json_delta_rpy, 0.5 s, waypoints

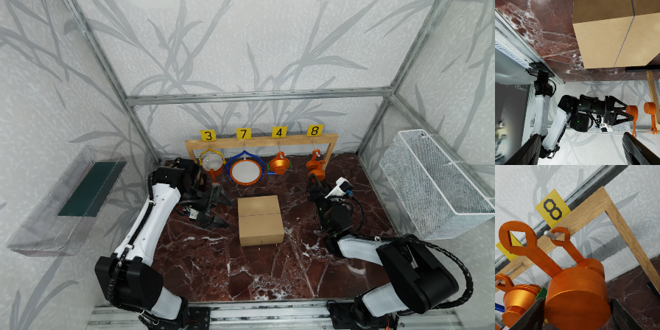R 411 -210 229, 99 1 15, 11 -79 -61, 58. L 260 129 260, -11 -76 -64, 99 -11 -4, 77. Camera -54 50 869, 65 1 -76, -2 -100 -3

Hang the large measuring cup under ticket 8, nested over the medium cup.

{"right": {"position": {"x": 18.2, "y": -4.0, "z": -1.8}, "rotation": {"roll": 2.3, "pitch": -0.2, "yaw": -0.5}, "grip": 0.19}, "left": {"position": {"x": -0.2, "y": -0.1, "z": 0.0}, "rotation": {"roll": 0.0, "pitch": 0.1, "yaw": 0.0}, "grip": 0.86}}
